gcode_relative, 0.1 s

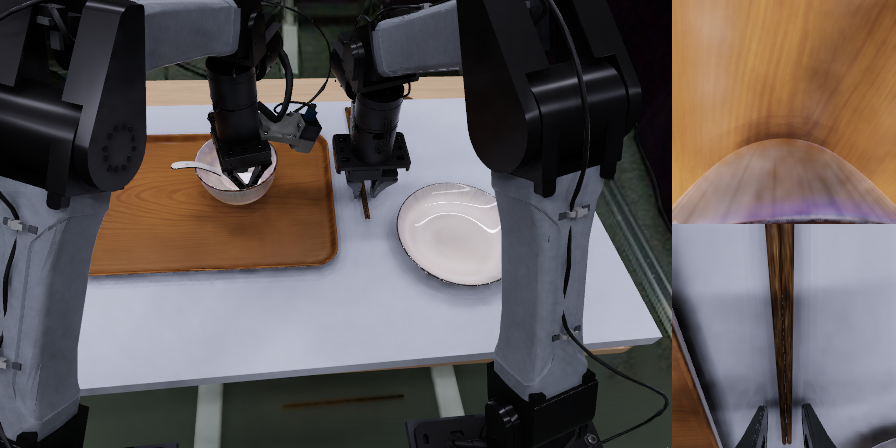R 376 -123 16, 0 0 -100, 0 -100 0, 25. L 397 57 33, -5 2 -100, -97 -25 5, 38. Camera -84 -5 564, 59 -10 -80, -10 -99 5

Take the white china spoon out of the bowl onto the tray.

T2 G91 G1 X0.4 Y-0.2 Z13.3 A-0.2 B-0.2 C-0.1 S29.1
